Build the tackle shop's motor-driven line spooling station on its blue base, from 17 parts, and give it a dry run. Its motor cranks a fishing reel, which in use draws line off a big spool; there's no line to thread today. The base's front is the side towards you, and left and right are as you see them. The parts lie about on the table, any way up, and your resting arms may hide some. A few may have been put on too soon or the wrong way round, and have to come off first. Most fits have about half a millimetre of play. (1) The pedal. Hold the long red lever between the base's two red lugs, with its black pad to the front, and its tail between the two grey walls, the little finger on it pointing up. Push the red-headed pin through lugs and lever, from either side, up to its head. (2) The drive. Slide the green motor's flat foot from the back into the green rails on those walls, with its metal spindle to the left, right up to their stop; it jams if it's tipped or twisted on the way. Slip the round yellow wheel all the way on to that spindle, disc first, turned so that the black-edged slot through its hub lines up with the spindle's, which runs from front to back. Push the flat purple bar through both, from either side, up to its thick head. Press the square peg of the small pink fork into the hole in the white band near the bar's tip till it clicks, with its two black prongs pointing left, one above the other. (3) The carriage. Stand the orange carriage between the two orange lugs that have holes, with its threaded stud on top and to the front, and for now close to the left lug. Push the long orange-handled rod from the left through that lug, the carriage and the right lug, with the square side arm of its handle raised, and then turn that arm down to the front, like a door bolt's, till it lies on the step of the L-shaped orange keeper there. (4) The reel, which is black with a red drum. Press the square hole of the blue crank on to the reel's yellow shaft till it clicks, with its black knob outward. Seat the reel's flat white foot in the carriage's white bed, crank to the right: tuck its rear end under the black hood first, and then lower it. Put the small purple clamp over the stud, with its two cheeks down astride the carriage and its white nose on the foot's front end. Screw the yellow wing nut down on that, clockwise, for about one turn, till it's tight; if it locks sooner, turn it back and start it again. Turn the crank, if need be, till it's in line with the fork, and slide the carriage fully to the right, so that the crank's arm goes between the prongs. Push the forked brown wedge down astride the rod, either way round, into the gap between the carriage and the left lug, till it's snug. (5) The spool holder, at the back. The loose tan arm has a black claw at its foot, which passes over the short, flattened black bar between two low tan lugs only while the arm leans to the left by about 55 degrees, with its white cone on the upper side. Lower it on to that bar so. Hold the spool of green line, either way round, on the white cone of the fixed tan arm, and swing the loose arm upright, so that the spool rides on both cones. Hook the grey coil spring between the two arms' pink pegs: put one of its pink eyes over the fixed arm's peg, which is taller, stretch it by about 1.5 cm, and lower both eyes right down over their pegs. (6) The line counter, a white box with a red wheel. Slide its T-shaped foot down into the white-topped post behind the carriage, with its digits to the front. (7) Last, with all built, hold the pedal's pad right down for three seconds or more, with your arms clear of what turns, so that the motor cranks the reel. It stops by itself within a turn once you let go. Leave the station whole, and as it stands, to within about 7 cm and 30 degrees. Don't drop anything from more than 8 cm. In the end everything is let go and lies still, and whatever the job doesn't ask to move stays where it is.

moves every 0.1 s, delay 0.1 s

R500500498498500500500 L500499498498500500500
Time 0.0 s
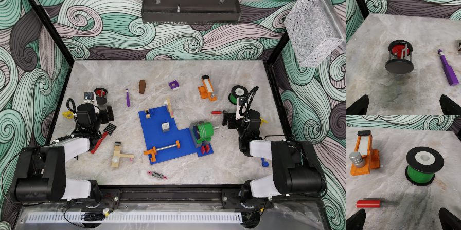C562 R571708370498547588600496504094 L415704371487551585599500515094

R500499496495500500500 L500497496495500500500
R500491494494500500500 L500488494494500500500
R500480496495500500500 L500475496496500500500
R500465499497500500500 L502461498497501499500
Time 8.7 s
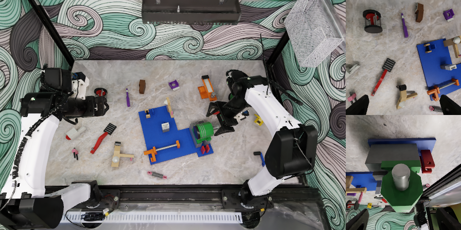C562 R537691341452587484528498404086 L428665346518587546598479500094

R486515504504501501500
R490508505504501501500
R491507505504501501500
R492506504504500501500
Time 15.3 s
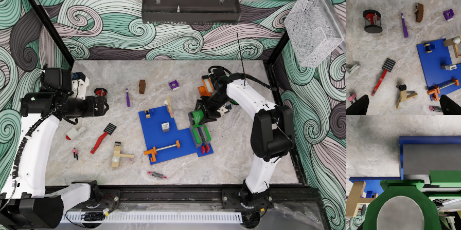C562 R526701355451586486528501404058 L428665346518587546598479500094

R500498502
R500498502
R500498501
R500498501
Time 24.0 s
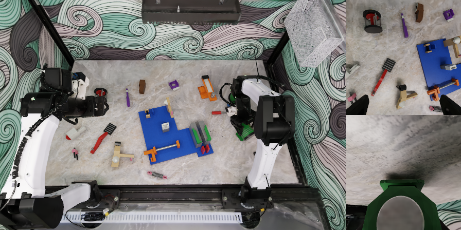C562 R582716345526586456587499550058 L428665346518587546598479500094

R498510503
R498508503
R498507504
R498506504
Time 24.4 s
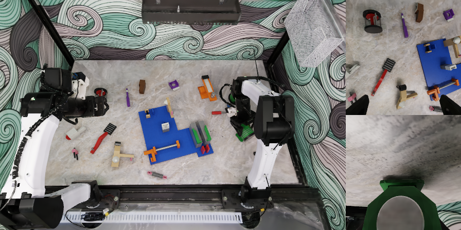C562 R582716345526586456587499550058 L428665346518587546598479500094

R498506504
R498506504
R498506503
R498505502
R498504501
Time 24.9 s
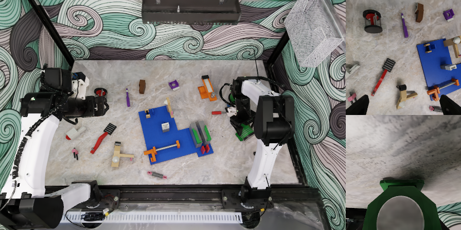C562 R582717346526587458587498550058 L428665346518587546598479500094

R498504500
R499503499
R499502500
R499502500
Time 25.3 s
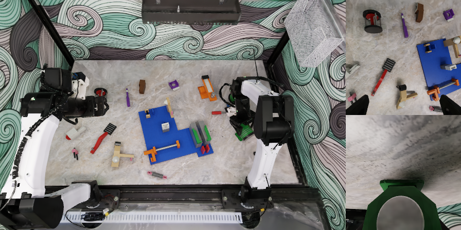C562 R582717346526587457587499550058 L428665346518587546598479500094

R499502500
R499502500
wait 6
R500501501500500500516
R500500501500500500516
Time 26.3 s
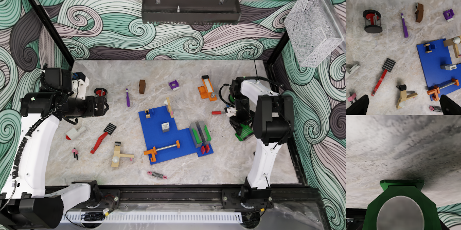C562 R582717346526586457587499550058 L428665346518587546598479500094

R500500501500500500515
R500497502
R500495502
R501496502
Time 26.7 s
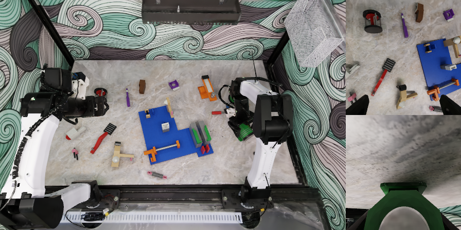C562 R582719345526586455587500550073 L428665346518587546598479500094

R498486502500500500500 L499511507498505505494
R496477502498501499500 L497522514495510509494
R493469508501504497500 L496534520492513512488
R491467511503508495500 L496540522491515513491
R493474506502508496500 L497529516494512511495
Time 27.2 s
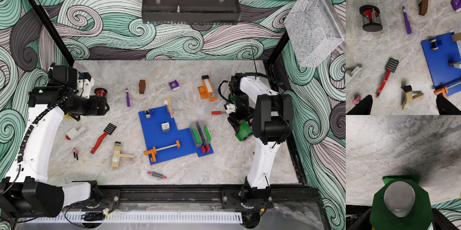C562 R580712350526587459588496548073 L428674351515592536599487492080

R495482502502510495490 L497523511496510509491
R496489499502512494490 L496521507496509508491
R496491501503513494494 L497524507495509507495
R495492505505513494500 L497528506493510507500
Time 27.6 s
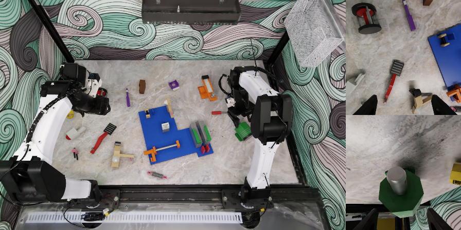C562 R578708351526588460591491540063 L427680354512594532599492485072

R494492507507516492489 L498536506491512508494
R492493507509518491489 L498543506489514510494
R494496505507515493494 L498536503490512508500
R494498506508516493489 L497539500489512508500
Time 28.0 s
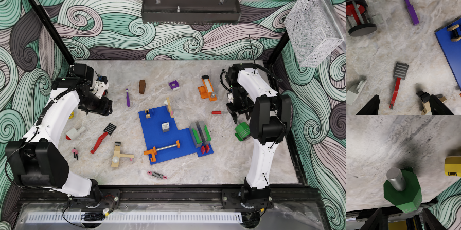C562 R576705354527589463595482526052 L427690358509597522597497475066

R494499509510518492489 L496540498489513508500
R494499509509515494494 L497534497490511507500
R492501512510517493500 L498537494489512507500
R492504514512519493500 L498537493488512507500
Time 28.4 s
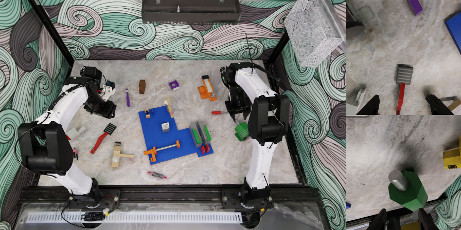C562 R574705355528590466596474510042 L427700359504599512593500464066

R490506517514522492500 L498538490487511506500
R489508517515523492500 L499538487486510505500
R489508518515524492500 L498525488490507504500
R489508518515525492500 L498514489493504503500
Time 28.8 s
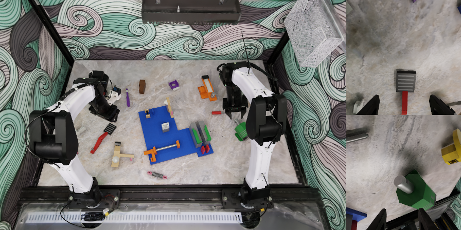C562 R570705358528591470594467489042 L427710359501600503590501456066

R489508518516525493500 L498507489495502502500
R488508518516525493500 L498506489495502502500
R488508518516526494500 L499506488495502501500
R488508518516526494500 L499506488495501501500
